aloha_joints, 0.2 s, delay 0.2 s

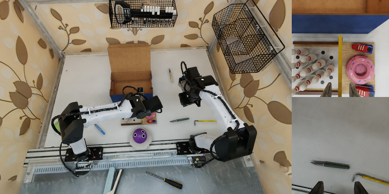R joints 11 70 61 -71 0 -5, 219 -263 144, 16 5 -99, 26 -96 0, 40. L joints -69 103 81 -55 -28 -65, 209 -19 112, 49 0 -87, -1 -100 -1, 24. Camera -141 -33 889, 48 -2 -88, -6 -100 -1
[-1.200, 1.804, 1.407, -0.963, -0.485, -1.141, 0.26, 0.186, 1.219, 1.069, -1.246, -0.008, -0.080, 0.43]

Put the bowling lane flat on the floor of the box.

[-1.193, 1.819, 1.339, -0.876, -0.483, -1.136, 0.26, 0.186, 1.219, 1.070, -1.246, -0.008, -0.080, 0.44]
